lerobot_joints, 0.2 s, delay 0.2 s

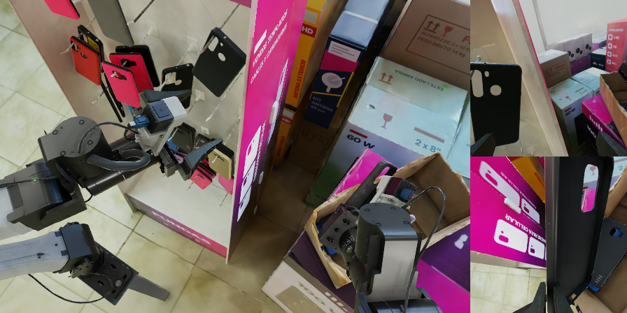R joints 37 75 64 -31 5 35, 316 -94 223, 65 37 -66, 14 -92 -38, 9. L joints -29 43 42 -2 -5 13, 283 172 336, 92 -40 -6, -40 -89 -23, 91. Camera 65 -33 809, 37 24 -90, 54 -84 0
{"right_j1.pos": 36.8, "right_j2.pos": 74.7, "right_j3.pos": 64.0, "right_j4.pos": -31.0, "right_j5.pos": 5.2, "right_j6.pos": 35.0, "right_grip.pos": 9, "left_j1.pos": -28.7, "left_j2.pos": 42.9, "left_j3.pos": 41.7, "left_j4.pos": -2.2, "left_j5.pos": -5.2, "left_j6.pos": 13.2, "left_grip.pos": 99}

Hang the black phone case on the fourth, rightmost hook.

{"right_j1.pos": 39.2, "right_j2.pos": 64.6, "right_j3.pos": 51.5, "right_j4.pos": -12.3, "right_j5.pos": -2.8, "right_j6.pos": 23.3, "right_grip.pos": 6, "left_j1.pos": -22.1, "left_j2.pos": 43.6, "left_j3.pos": 44.6, "left_j4.pos": -4.4, "left_j5.pos": 21.0, "left_j6.pos": 8.4, "left_grip.pos": 100}
